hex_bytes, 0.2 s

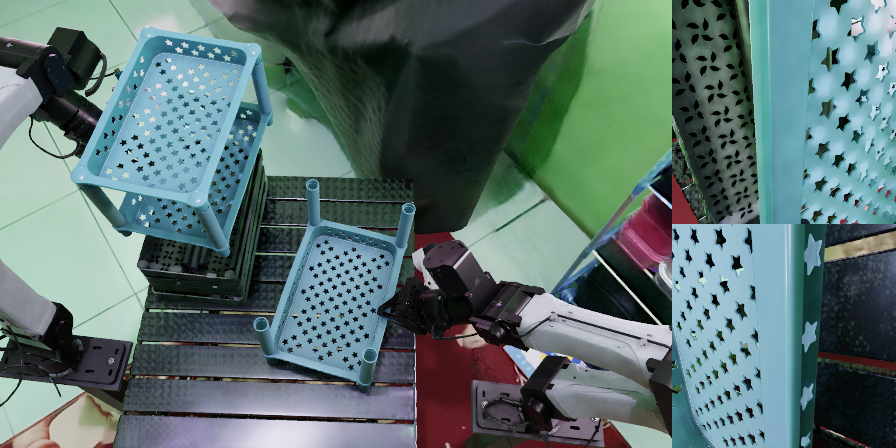R 88 914 330, -69 70 18, 67 71 -21, 11. L -302 769 526, 55 83 -8, 81 -55 -22, 12. Camera 984, 0 88 48, 100 0 0

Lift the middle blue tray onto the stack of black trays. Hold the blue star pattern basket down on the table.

81082E7DE800800800FFF8357518618157BF81FFFF
